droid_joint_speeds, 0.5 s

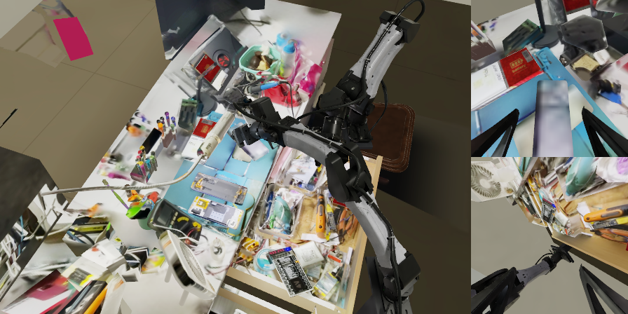R joints 47 62 27 1 -24 103, 167 -28 137, 21 83 -52, -58 -32 -75, 90. L joints -53 148 126 -23 0 0, 404 -221 66, 44 -57 -69, -80 -60 -1, 91. Camera 428 667 1140, 1 -59 -81, -100 -1 0

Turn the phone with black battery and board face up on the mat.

[0.00, 0.00, 0.00, 0.00, 0.00, 0.00, 0.00, 0.00, 0.00, 0.00, 0.01, -0.01, 0.00, 0.00]
